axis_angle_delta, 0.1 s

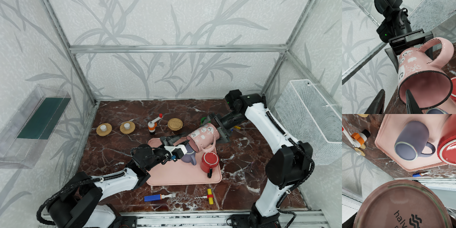R 314 -111 229, -11 71 -70, -73 -54 -43, 84. L 274 -3 263, 53 -84 13, -57 -47 -68, 30. Camera -116 57 889, 64 -1 -77, -1 -100 0

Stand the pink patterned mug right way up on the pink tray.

right gripper: 4.3
left position: 1.3 -1.2 -1.0; rotation: 0.72 0.23 0.65 2.4; gripper: 3.0
